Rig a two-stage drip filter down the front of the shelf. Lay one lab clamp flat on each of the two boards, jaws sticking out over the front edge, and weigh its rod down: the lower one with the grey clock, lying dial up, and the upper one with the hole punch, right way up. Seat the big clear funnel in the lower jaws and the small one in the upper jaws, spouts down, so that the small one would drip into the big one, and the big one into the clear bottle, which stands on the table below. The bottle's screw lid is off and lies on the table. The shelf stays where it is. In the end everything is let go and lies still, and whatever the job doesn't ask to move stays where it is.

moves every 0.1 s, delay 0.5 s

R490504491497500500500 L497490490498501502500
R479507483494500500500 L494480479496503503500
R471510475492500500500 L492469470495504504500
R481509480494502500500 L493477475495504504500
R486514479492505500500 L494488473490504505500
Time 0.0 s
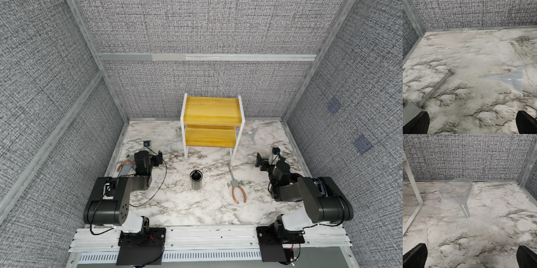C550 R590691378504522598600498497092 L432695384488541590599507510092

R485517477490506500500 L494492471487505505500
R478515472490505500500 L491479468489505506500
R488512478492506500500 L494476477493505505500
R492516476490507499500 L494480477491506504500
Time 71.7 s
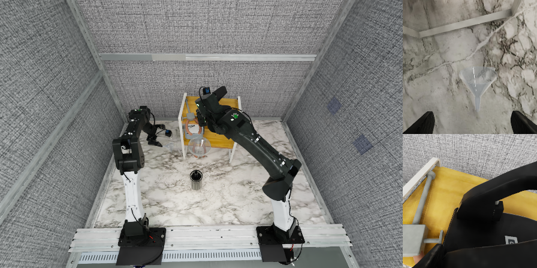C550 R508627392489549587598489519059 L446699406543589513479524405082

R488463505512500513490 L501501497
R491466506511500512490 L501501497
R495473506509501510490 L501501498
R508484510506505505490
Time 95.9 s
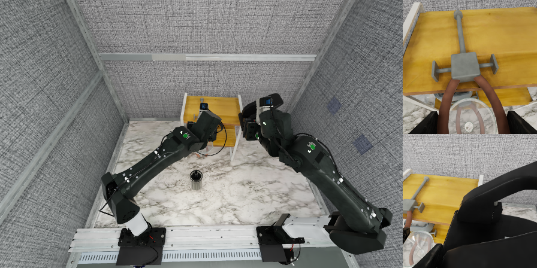C550 R548612364490537592599501511059 L504635376509553584599500489082

L498482490
L497473483
L496464479
L492465471
L488468466
L487478471500497502500
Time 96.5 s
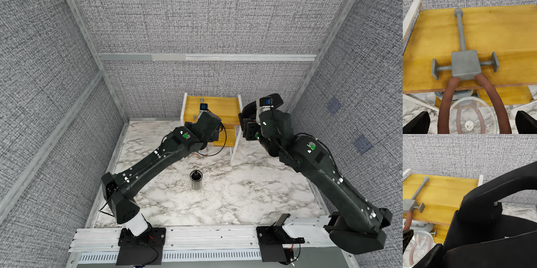C550 R548612364490537592599501511059 L504635376509554584599501489091

L473487484499501505500
L459496495497504508500
L455501498497508509500
L456504502496511510500
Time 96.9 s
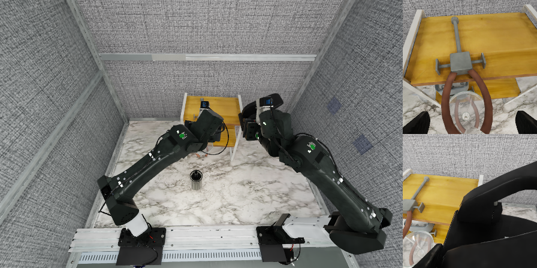C550 R548612364490537592599501511059 L505628370512553584599499486091

L462508503495515511500
L464511506494517512500
L479510505496515510500
L481513506496518509500
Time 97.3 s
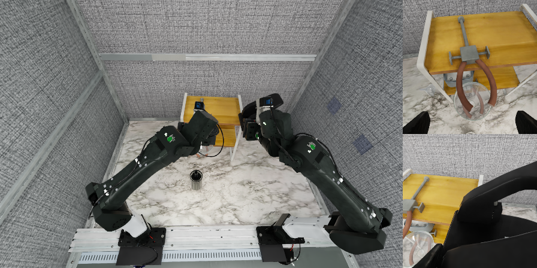C550 R548612364490537592599501511059 L497622362513555583599501484091

L480516509495520509500
L475517513496519509500
L479518516497522508500
L485522518497525507500
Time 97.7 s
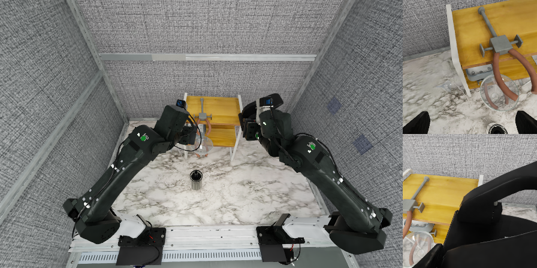C550 R548612364490537592599501511059 L483623363514559580597507478091

L489521520498524506500
L494524525499525505500
L497529529498525505500
L496533532498525504500
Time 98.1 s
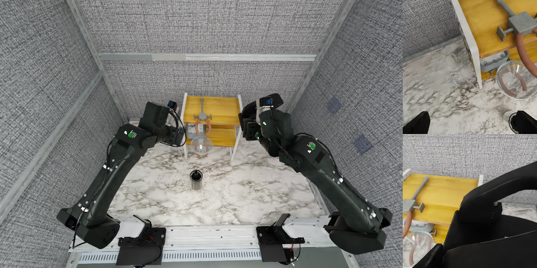C550 R548612364490537592599501511059 L471629366518566573592514464091

R487500507500499500490 L495533532498524504500
R474499514500497500490 L495531530499524503500
R461499521500496500490 L495530529500524503500
R465497518501496501490 L498520523502519502500
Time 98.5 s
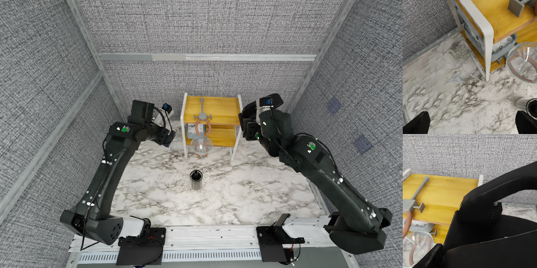C550 R548612364490537592599501511059 L463636370526571565584517448091

R464495517502495501490 L497517523502518502500
R465491516502495502490 L497516524503519502500
R459487520503494502490 L493522527502520502500
R465489515503495502490 L494520520501516502500
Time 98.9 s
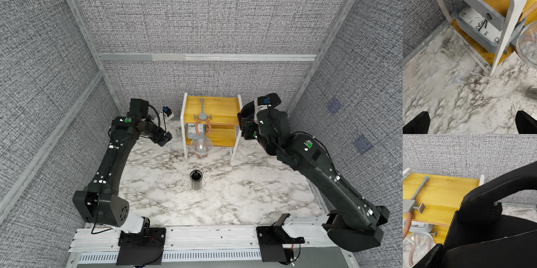C550 R547613365490537592599501511059 L460647378533576555573516434091

R463494515502494501490 L495522517500516502500
R461496515501493500490 L496522516501518502500
R456494519501492500490 L494527520500520502500
R452496520501490501490 L493535520499521503495
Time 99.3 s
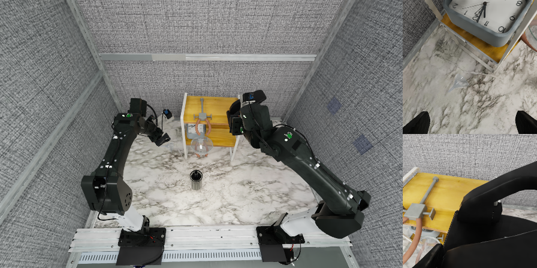C550 R536614373487539591599499514059 L457656385540579547559517421091

R451498520500489501490 L494539518499523504495
R457498516500490501490 L496533514500521503500
R459499516501489501490 L497534513501522504500
R461501515500488501490 L496536514501523504500
